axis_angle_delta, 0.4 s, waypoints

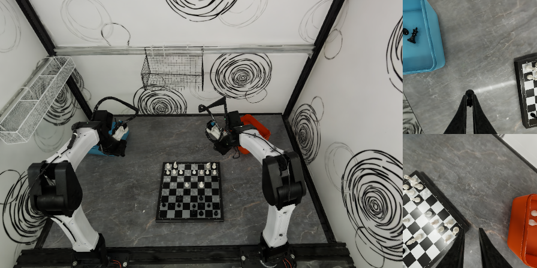R 435 -146 118, 37 38 -85, 73 -69 1, 23. L 408 288 128, 28 -9 -96, -26 -97 1, 10. Camera -135 -55 896, 64 -2 -77, -2 -100 0

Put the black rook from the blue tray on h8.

right position: 10.7 -10.5 -0.3; rotation: 0.11 -0.06 -0.99 15.7; gripper: 2.3
left position: -12.4 -10.0 0.4; rotation: -0.04 -0.20 -0.98 13.7; gripper: 0.6
